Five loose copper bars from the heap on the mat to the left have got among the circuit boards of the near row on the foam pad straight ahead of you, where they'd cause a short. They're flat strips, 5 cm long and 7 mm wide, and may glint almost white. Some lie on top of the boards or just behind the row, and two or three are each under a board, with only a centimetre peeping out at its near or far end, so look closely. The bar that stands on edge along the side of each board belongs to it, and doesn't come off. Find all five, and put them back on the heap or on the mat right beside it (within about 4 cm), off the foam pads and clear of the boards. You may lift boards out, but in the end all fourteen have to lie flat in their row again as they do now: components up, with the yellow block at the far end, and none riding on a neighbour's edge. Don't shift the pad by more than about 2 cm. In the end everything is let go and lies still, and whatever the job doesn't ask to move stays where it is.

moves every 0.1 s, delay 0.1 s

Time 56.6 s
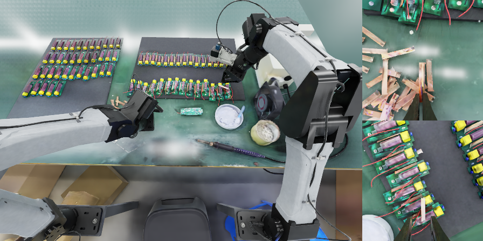C564 R542626357468593517545499589027 L461638318497586551600502503006

R507517497496500497500
R507517497496501497500
R506515497496501498500
R504511497497501498500
R502506498
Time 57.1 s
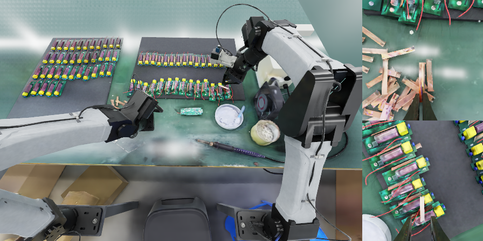C564 R543630357470594516546500589027 L461638318497586551600502503006

R500503498
R499502498
R499501498
R499501498
R499501498
R499501499
R499501499
R499501499
R499501499
R499501499
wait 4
R499506500 L500500501500500500514
R498512501 L500500501500500500514
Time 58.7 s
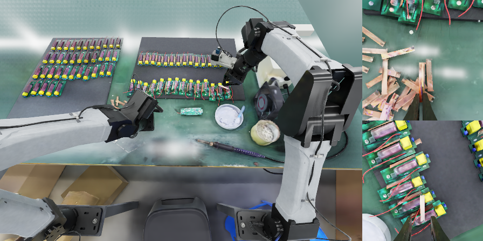C564 R544631356471595514546501589027 L461638318497586551600502503009

R498514503 L499489501500500500508
R499514503 L498479501
R499510503 L494466502
R500507502 L491456505503501497500
R500504503 L489457505503501497500
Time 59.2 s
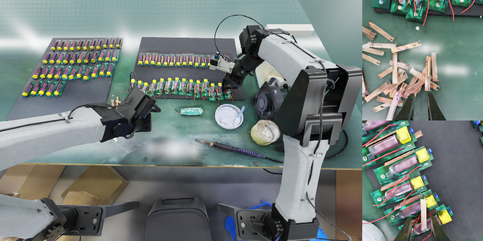C564 R544636356471595513546502589027 L459633315496588548600504502019

R500503503 L480464504502501498500
R499503504 L473473500500502499500
R499503503 L466477496
R500503503 L475487496
R500502502 L473493491497503501500
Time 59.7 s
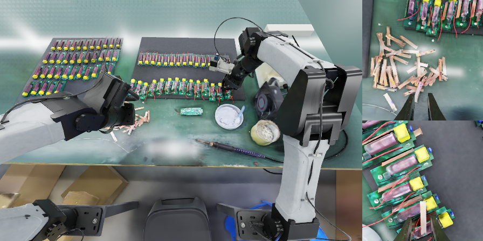C564 R544638356471595514546501589027 L449618315499586551600500503019

R500501502 L469496488495503502500
R500501502 L461493486495503502500
R500501502 L473494491497503501500
R500501502 L474494491497504501500
R500501502 L470496488495504502500
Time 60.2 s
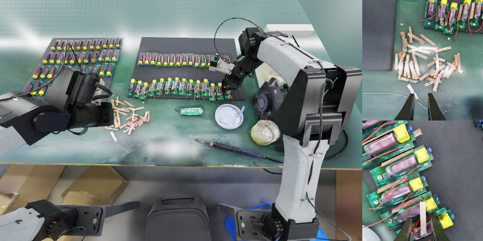C564 R544638356470594514546501589027 L437612311499587549600500502019

L463493486495504502500
L475494491497504501500
L476494491497505501500
L472495489495505501500
L467491489496505500500
